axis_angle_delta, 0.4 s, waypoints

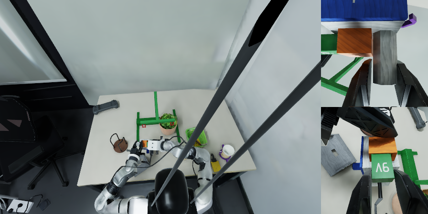R 306 78 216, 41 65 -64, 88 -10 46, 26. L 324 153 220, 96 -24 -15, 20 95 -24, 24. Camera -59 41 1023, 62 -3 -78, -6 -100 -1

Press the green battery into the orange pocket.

right position: 0.1 1.3 -0.4; rotation: 0.46 0.68 0.57 0.5; gripper: 0.0
left position: 0.0 0.1 0.0; rotation: -0.26 0.47 0.84 0.4; gripper: 0.0
